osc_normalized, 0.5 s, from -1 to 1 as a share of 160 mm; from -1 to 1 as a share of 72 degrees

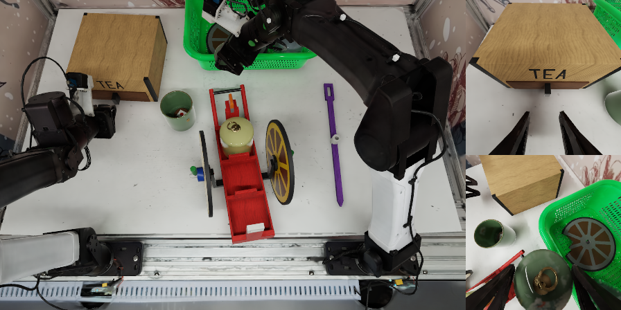R 454 10 155, 26 53 -80, 89 -46 -2, 80. L 350 324 68, 78 -5 -62, -6 -100 1, 41. Camera -1 0 700, 34 0 -94, 0 -100 0

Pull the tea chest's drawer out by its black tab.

[0.000, 0.000, 0.000, 0.000, 0.000, 0.000, -0.57, 0.000, 0.000, -0.006, -0.002, -0.002, -0.004, 0.07]
